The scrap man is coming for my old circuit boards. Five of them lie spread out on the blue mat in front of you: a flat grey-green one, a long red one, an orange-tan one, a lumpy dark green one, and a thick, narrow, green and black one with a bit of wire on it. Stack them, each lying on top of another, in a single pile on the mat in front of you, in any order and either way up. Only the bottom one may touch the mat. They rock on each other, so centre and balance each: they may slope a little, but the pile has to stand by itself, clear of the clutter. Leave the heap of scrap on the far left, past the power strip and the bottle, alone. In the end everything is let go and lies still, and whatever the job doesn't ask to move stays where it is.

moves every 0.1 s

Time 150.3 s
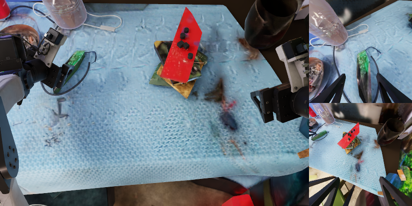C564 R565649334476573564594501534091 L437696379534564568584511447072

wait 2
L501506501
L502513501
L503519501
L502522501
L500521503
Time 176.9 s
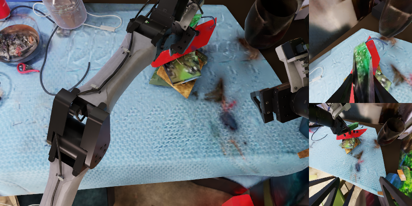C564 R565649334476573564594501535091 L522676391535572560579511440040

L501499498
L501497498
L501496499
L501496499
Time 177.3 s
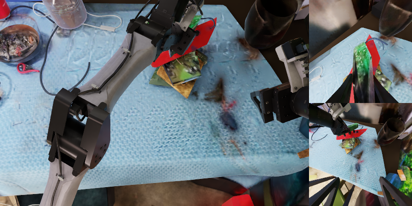C564 R565649334476573564594501535091 L522677391535572559579511440040

L502495499
L501495499
L501496500
hold
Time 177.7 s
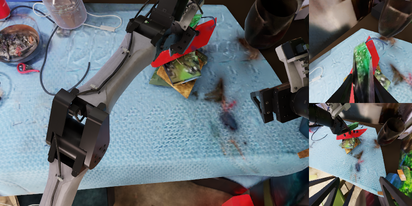C564 R565649334476573564594501535091 L522675391536572560579511440040

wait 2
L498507500499500500490
L496513501497500500490
L496517501497500501490
L496520501496500501490
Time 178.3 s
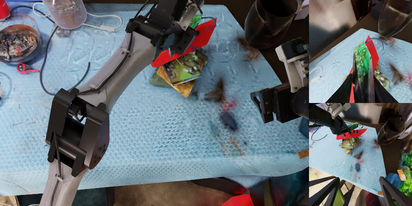C564 R565649334476573564594501535091 L522676391537572559579510439040

L496524501496499502490
L496527501495499502490
L496526501496499502490
L496525501496499502490
L496525501496499502490
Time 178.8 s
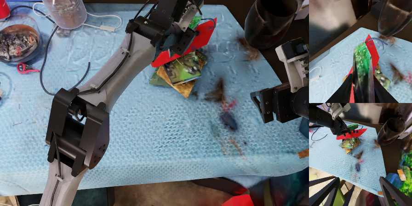C564 R565649334476573564594501535091 L522677390536572559579510439040

L496522502497499502490
L497522502497499502490
L497522502497499502490
L497520503497499502490
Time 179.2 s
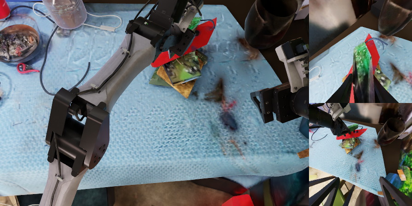C564 R565649334476573564594501535091 L521678390536573558579510439040

L497518503497500501490
L498517502497500501529
L499515501498500501529
L501508500499500501526
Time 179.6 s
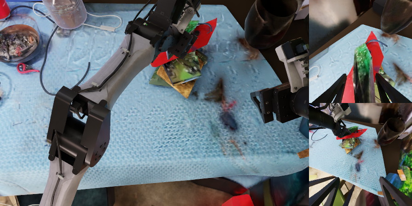C564 R565649334476573564594501535091 L520681391535574558579510440067

L502505498
L501506497
L501506497
L501505497
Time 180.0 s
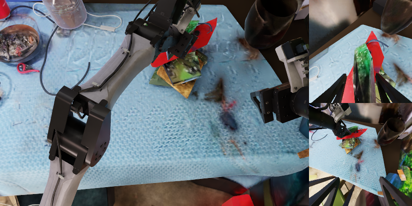C564 R565649334476573564594501535091 L521681392535573558579510440068

L500503497
L499502498
L499502498
L498502498
L498502498
L498502499
L499502498
L499502498
L498502499
L498502499
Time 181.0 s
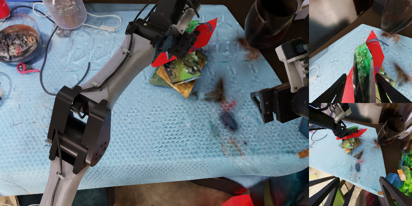C564 R565649334476573564594501535091 L520682391535574557579510440068

hold
hold
hold
L499491499501500499524
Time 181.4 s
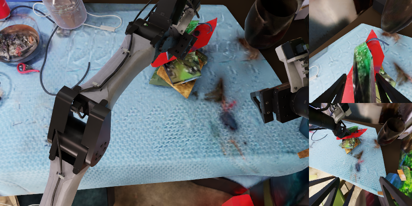C564 R565649334476573564594501535091 L520682391535574557579509439074

L498481498503500498524
L498471496504500497512
L498459496507500496500
L498445495510500495500
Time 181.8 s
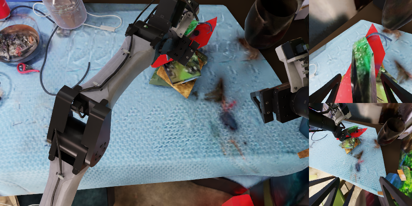C564 R565649334476573564594501535091 L520684390534576555579509439091

L498433495512500494500
L496420490515500493500
L492414486516500492500
L485417476515500492500
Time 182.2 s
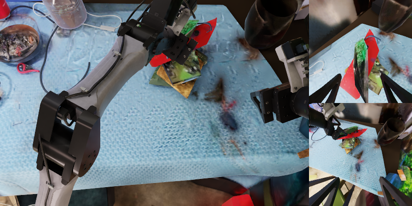C564 R565649334476573564594501535091 L517675385535574557579510440091

L480420472515500491500
L472429461510500492500
L465436454507499492500
L460443449503499492500
